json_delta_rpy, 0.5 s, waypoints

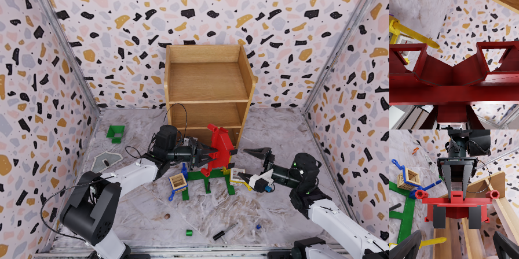R 266 -120 232, 45 89 -12, 46 -12 88, 89. L 311 -17 222, 11 -98 -19, 45 -12 88, 26. Camera -127 69 883, 64 -3 -77, -2 -100 2

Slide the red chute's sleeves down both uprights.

{"right": {"position": {"x": 4.8, "y": 3.7, "z": 2.5}, "rotation": {"roll": 0.9, "pitch": -1.0, "yaw": -0.9}, "grip": 1.00}, "left": {"position": {"x": 0.1, "y": -0.1, "z": -2.9}, "rotation": {"roll": 0.5, "pitch": 0.9, "yaw": 0.0}, "grip": 0.15}}
